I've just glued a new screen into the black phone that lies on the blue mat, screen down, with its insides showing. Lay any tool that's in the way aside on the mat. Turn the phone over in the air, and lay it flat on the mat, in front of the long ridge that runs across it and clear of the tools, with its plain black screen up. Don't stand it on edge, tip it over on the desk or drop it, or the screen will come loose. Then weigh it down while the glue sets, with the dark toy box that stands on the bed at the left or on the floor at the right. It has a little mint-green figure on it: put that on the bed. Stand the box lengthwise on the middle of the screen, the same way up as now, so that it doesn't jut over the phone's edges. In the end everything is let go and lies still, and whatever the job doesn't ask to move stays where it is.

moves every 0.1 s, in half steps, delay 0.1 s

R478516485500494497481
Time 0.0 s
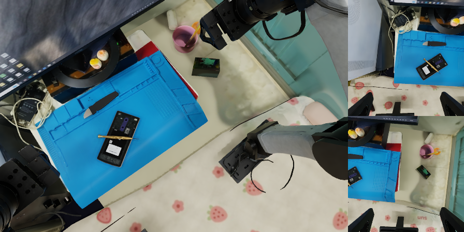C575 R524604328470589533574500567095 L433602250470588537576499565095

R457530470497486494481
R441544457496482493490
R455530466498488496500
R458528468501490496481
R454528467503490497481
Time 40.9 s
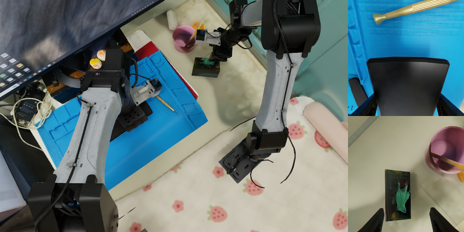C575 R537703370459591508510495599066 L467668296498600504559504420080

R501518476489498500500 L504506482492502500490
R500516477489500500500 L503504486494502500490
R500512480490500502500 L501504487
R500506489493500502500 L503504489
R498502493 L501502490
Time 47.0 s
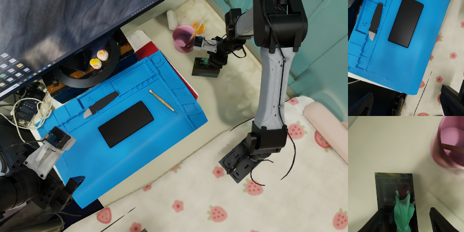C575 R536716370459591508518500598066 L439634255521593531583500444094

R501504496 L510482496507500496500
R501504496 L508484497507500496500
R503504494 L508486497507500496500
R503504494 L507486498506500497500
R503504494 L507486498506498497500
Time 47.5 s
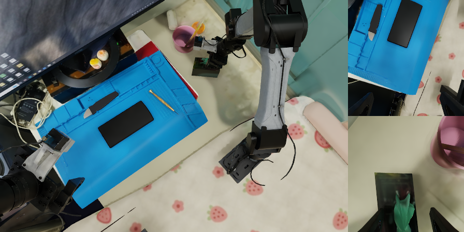C575 R536716370459591508518500598066 L439633254522592531583499444094

R501504496 L507486498506498497500
R501502496 L507486498506498497500
R501502496 L507486498506498497500
L507486498506498497500
L507488498506498497500
L504490498
L503496500
hold
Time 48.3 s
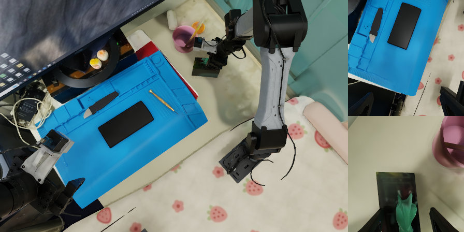C575 R536717369459591507518500598066 L440631254522591534583500444094

hold
R501498501500500500460
R500498503500500500460
R499498501500500500470
R500498503500500500489
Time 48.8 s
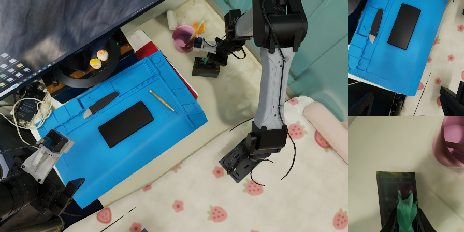C575 R536717369460591507518500598028 L440631254523591534583500444094

R500498503500500500489
R499498501500500500490
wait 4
R500466497
R500434494
R498406473
R496384463503498500490
R496374444504496501490
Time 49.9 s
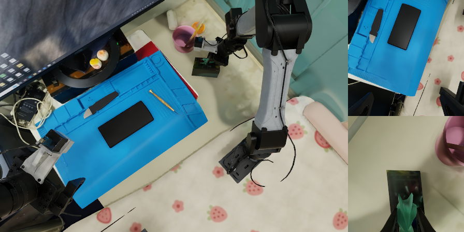C575 R536710365460592506518501598027 L440631254523591534583500445094

R496374427
R495378410499494501490
R495380404499494501490
R492384398499492501490
R491390391497492500490
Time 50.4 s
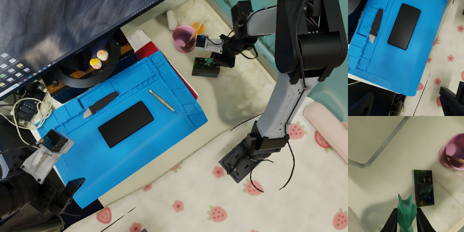C575 R535686351460591507515499599027 L440631254523591534583500445094

R486400381496492502490
R482410374494492500490
R482430380493494499490
R482446394492496500490
R484458404492498500490
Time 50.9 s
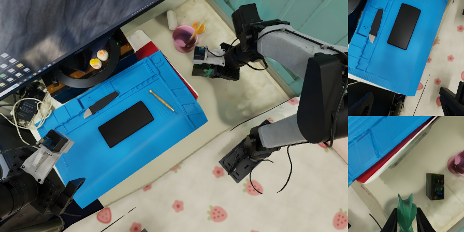C575 R530668330459591507508496600027 L440631254523591534583500445094

R491472431493500499490
R489474431494498500490
R486474428
R481472416496498499490
R486476434
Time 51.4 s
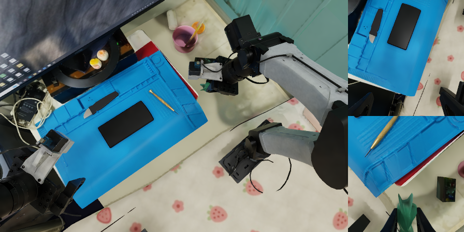C575 R526662315459591503504498600027 L440631254523591534583500445094

R486480437496500499490
R486486431
R480484417496500499490
R485484438
R483488442499504499490
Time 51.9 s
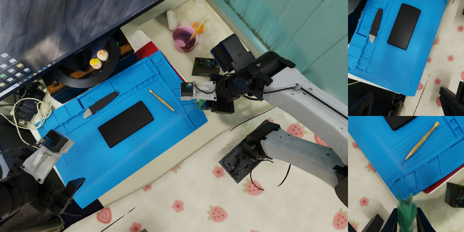C575 R521658300459591500497499600027 L440631254523591534583500445094

R480496440499504499490
R474496426500500500490
R482494449501506501490
R478498454501510501490
R471504453501508501490
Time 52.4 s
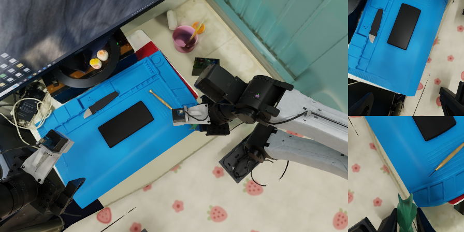C575 R517657285461592496490500600027 L440631254523591534583500445094

R462506439502504504490
R465498461502508507490
R458502466503510508490
R451510461503508508490
R444518446503500511490
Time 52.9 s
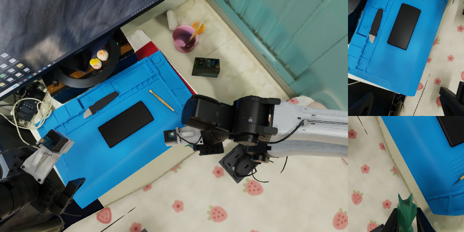C575 R513660272465593494486501599027 L440631254523591534583500445094

R450510463502504513490
R444510466502506516490
R437516462502504516490
R434526448502496516490
R443518462499500516490
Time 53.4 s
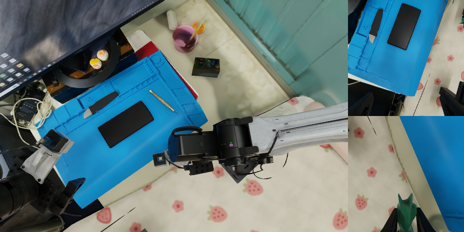C575 R507667261468594493480500598027 L440631254523591534583500445094

R438518463499500518490
R433522460499498518490
R431536451500492517490
R440524462498494517490
R437524462498494520490
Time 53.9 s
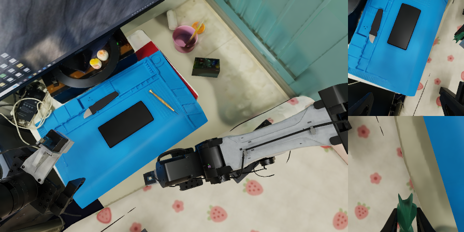C575 R501677252470595492474500597027 L440631254523591534583500445094

R431526459496494521490
R430540449498490517490
R438526460496494518490
R428520456495492520490
R417518451493492524490
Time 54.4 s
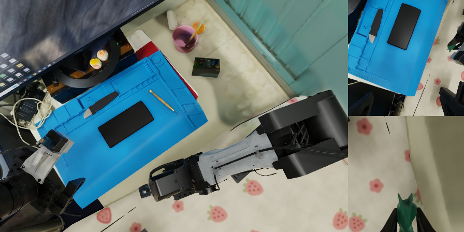C575 R497688245471595491467500595027 L440631254523591534583500445094

R414532442493490521490
R428520453495492520490
R430522455495490520490
R428522453493490521490
R431532453495490517490
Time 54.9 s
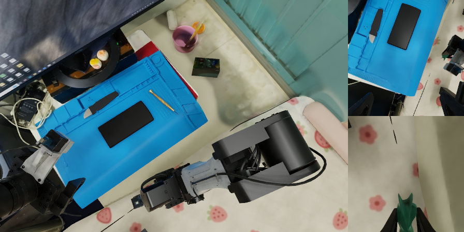C575 R490698238470595488463500593027 L440631254523591534583500445094

R444520463495490517490
R450514471495492517490
R456510477495494517490
R460514481496494516490
R464514482496494513490
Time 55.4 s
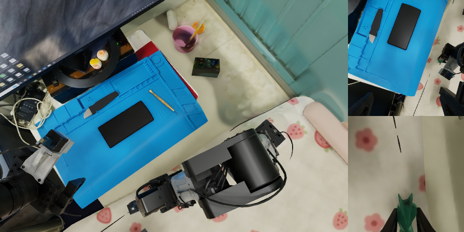C575 R486706234469594487460499592027 L440631254523591534583500445094

R464508485496496513490
R463504484496496513490
R464502485496496513490
R467504485496496513490
R470504485496496513490
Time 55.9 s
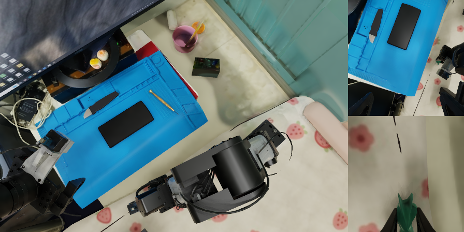C575 R485710234468594487459499591027 L440631254523591534583500445094

R471500486497496511490
R471494486497496511490
R470490488496496513490
R471488489497496511490
R474490492497496511490
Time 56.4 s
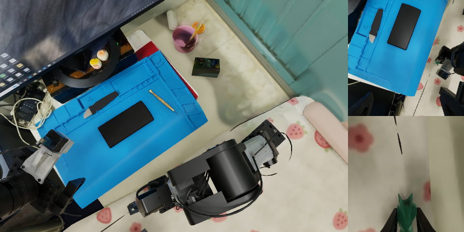C575 R484712233467594486459499591027 L440631254523591534583500445094

R477492492499496510490
R477492492499496510490
R477492492497496509490
R477492492497496509490
R477492492497496509490
R477492492497496509490
R477492492497496509490
R477492492497496509490
R477492492497496509490
R479492493497498509490
R484494496499498507490
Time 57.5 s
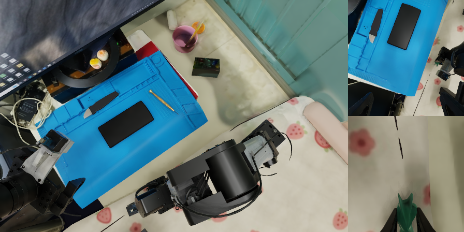C575 R483712232466593485458499591027 L440631254523591534583500445094

R492496500
R496498502
hold
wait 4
R500506503
R500512503
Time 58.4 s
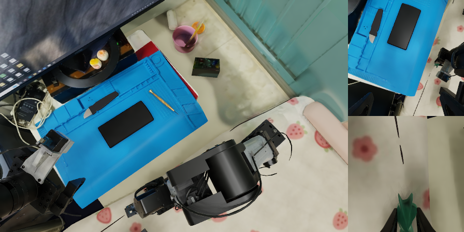C575 R481711231463592484457498590027 L440631254523591534583500445094

R500516503
R500516503
R497514500
R496514499
R494514497
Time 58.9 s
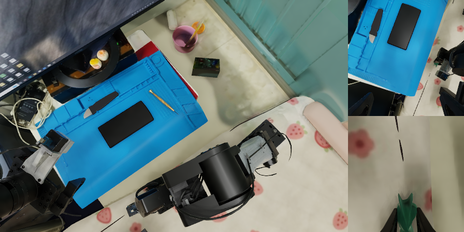C575 R482714232464592485457498590027 L440631254523591534583500445094

R494514497
R496516499
R500500500
R500500500500500500490
hold
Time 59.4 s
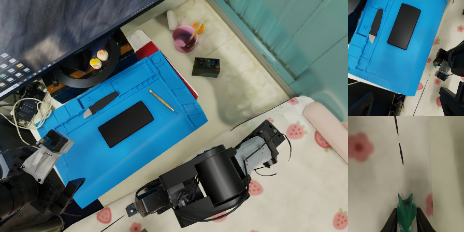C575 R481715231462591484457498590027 L440631254523591534583500445094

hold
R501502501500500500524
R501502501500500500524
R501502501500500500516
hold
R504502501
